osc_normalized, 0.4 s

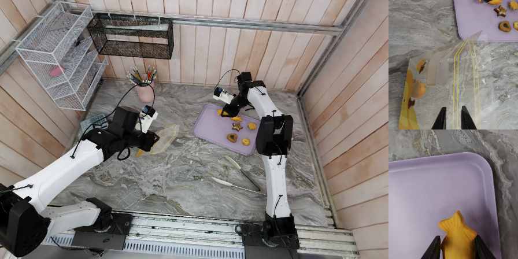R 533 -142 50, 16 45 -88, 91 -41 -4, 38. L 287 145 169, 51 -43 -74, -45 -87 20, 16. Camera -113 -22 842, 56 2 -83, 7 -100 2

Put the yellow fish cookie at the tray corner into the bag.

[-0.004, 0.000, -0.001, -0.003, -0.001, -0.004, 0.24, 0.000, 0.000, 0.000, 0.000, 0.000, 0.000, 1.00]
